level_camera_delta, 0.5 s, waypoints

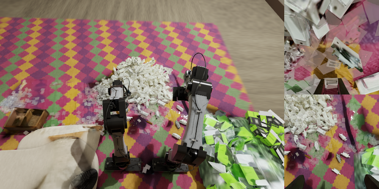R 231 680 461, 0 89 46, 100 1 -3, 92. L -123 951 527, -1 100 6, 86 4 -51, 21. Camera 986, 2 82 57, 100 -2 0

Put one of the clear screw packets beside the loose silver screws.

R500500500 L503491451498550502495
